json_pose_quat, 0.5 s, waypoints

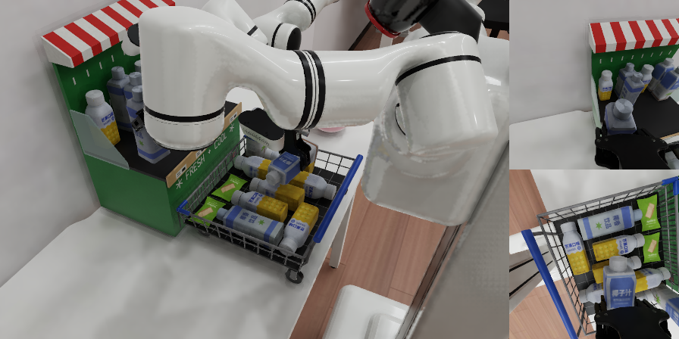R 246 -47 185, -4 -27 -96, 97 -23 3, 49. L 476 142 341, 69 -17 -70, -24 -97 0, 46. Camera 6 646 783, 33 -68 -65, -90 -44 0
{"right": {"position": [0.246, -0.047, 0.185], "rotation": [0.097, 0.777, 0.613, -0.101], "gripper": 0.049}, "left": {"position": [0.476, 0.142, 0.341], "rotation": [0.047, 0.915, -0.111, 0.385], "gripper": 0.046}}

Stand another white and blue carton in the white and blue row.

{"right": {"position": [0.313, -0.058, 0.232], "rotation": [0.086, 0.873, 0.466, 0.115], "gripper": 0.007}, "left": {"gripper": 0.002}}
